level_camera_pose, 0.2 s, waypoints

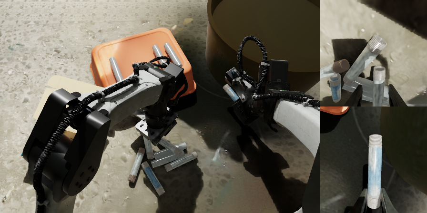R 256 647 393, -3 86 51, 82 -27 50, 20. L 5 677 300, 7 99 -12, 66 5 75, 39. Camera 720, 1 86 51, 100 -1 0
R564662348497586551582473550020 L501669325507599488566505575039

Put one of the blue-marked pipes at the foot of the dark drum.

R564666347496587548582475551000 L503673325509599489568502573038
